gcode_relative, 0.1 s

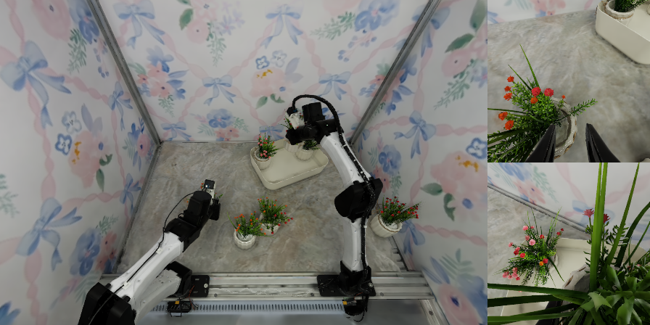R 550 -132 244, 61 33 -72, 46 -89 -1, 10. L 286 200 137, 78 -19 -59, -24 -97 0, 32. Camera -111 79 884, 62 -1 -78, 0 -100 0

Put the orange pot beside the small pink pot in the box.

T1 G91 G1 X1.3 Y0.1 Z-8.6 A0.0 B-0.1 C-0.4 S0.0
T2 G91 G1 X6.3 Y-2.8 Z-6.7 A-0.2 B-0.3 C-0.5 S33.5
